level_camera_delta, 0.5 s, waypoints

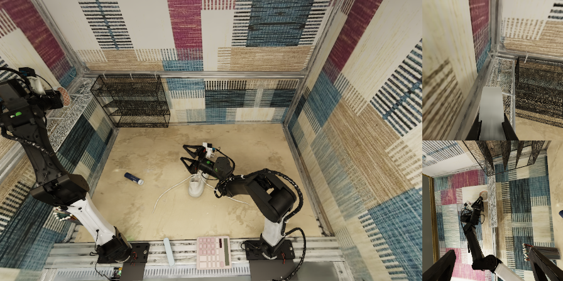R -121 641 447, -88 -19 44, -24 97 -6, 85. L -635 434 599, -22 29 93, 97 1 22, 20. Camera 884, -1 78 63, 100 1 0

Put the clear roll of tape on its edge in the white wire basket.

R500500500500500500499 L506534508489501496494
